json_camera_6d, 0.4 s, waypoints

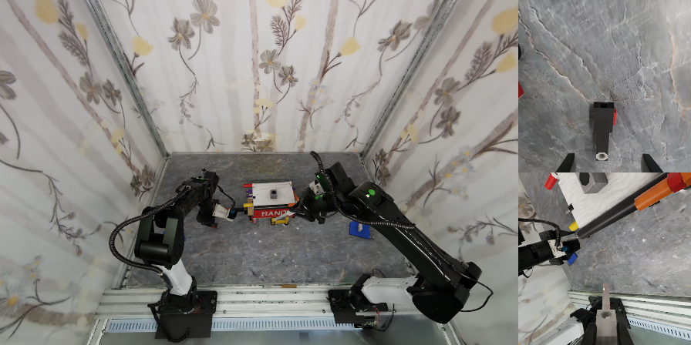R 117 125 688, -61 31 73, 68 68 28, 15. L -204 203 906, -2 65 76, -15 75 -64, 47. Camera 893, 1 -64 -77
{"right": {"position": [0.117, 0.125, 0.688], "rotation": [0.410, -0.664, 0.625, 0.679, 0.680, 0.277], "gripper": 0.015}, "left": {"position": [-0.204, 0.203, 0.906], "rotation": [0.988, 0.130, -0.085, -0.155, 0.750, -0.643], "gripper": 0.047}}

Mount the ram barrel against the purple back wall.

{"right": {"position": [0.117, 0.125, 0.688], "rotation": [0.410, -0.664, 0.625, 0.680, 0.680, 0.276], "gripper": 0.000}, "left": {"position": [-0.206, 0.203, 0.912], "rotation": [0.984, 0.153, -0.096, -0.179, 0.752, -0.634], "gripper": 0.048}}
